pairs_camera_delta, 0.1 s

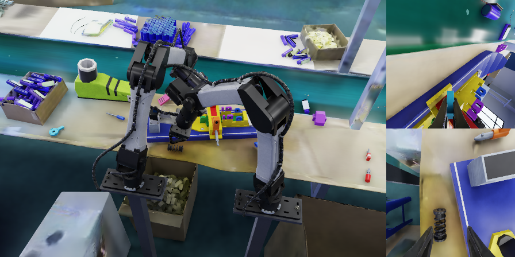R -66 26 1201, -38 53 76, 15 -78 61, 48. L 69 -103 1327, 68 62 39, 72 -49 -48, 9. Camera 970, 0 -67 -74

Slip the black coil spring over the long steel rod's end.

R: position x=+4 y=+17 z=-5 rotation rx=-4.5 ry=+1.0 rz=-1.6 grip=+1 | L: position x=+1 y=+1 z=-2 rotation rx=-0.3 ry=+0.1 rz=+0.3 grip=-9
